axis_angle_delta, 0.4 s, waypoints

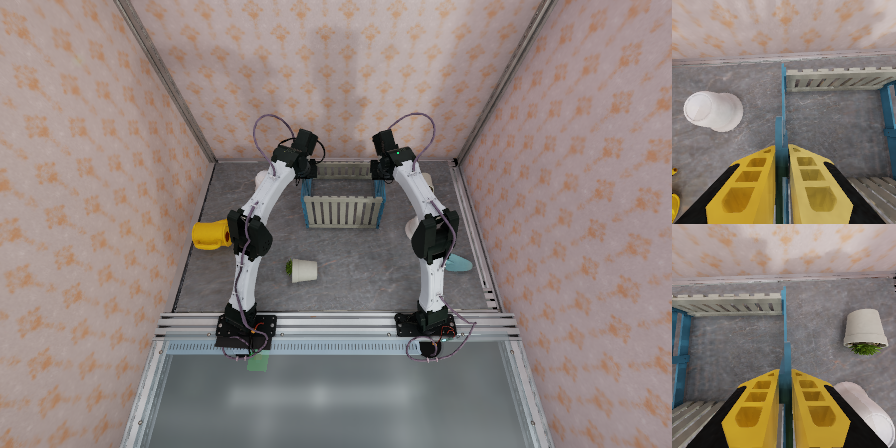R 505 -171 198, 52 -2 -85, -2 -100 1, 10. L 511 113 202, 54 0 -84, -1 -100 -1, 10. Camera -160 -4 985, 50 0 -87, 0 -100 -1

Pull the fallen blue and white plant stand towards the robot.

right position: -2.8 0.5 2.9; rotation: 0.47 -0.32 0.82 0.6; gripper: 0.0
left position: -2.9 0.4 3.0; rotation: -0.25 -0.36 -0.90 0.4; gripper: 0.0
